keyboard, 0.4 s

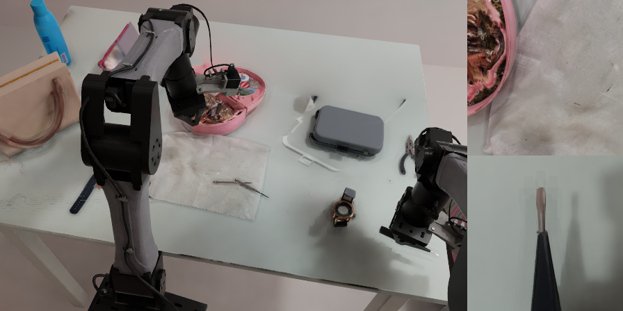R 325 794 373, 0 100 -2, -48 -2 -87, 17. L -91 719 615, 13 99 4, 30 0 -96, 21. Camera 843, 0 81 58, 100 1 0

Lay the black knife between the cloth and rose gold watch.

R> r1 x5 L> x1
